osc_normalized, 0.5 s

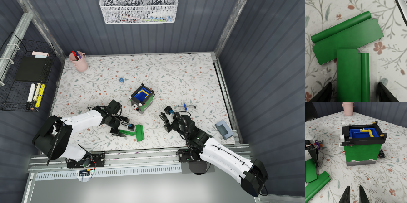R 195 -119 134, 68 64 -36, 69 -73 0, 14. L 156 86 18, -15 -49 -86, -94 33 -2, 65. Camera -146 -48 965, 46 -3 -89, -5 -100 0

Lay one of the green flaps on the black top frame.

[0.000, 0.000, 0.000, 0.000, 0.000, 0.000, 0.71, -0.003, -0.004, 0.047, -0.003, 0.005, -0.003, 0.21]
